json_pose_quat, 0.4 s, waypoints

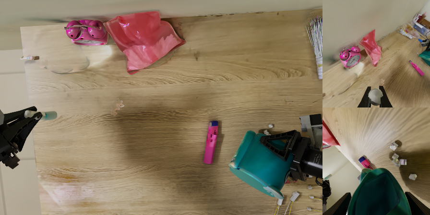R 341 -122 62, -7 79 -61, -51 -55 -66, 81. L 323 372 230, 70 -54 -47, -48 -84 26, 13. Camera 480 134 809, -14 2 -99, 24 -97 -5
{"right": {"position": [0.341, -0.122, 0.062], "rotation": [0.416, -0.869, 0.223, 0.145], "gripper": 0.081}, "left": {"position": [0.323, 0.372, 0.230], "rotation": [0.238, 0.842, -0.154, 0.459], "gripper": 0.013}}

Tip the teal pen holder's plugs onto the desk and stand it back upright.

{"right": {"position": [0.341, -0.121, 0.064], "rotation": [0.422, -0.866, 0.223, 0.146], "gripper": 0.074}, "left": {"rotation": [0.237, 0.842, -0.155, 0.459], "gripper": 0.000}}
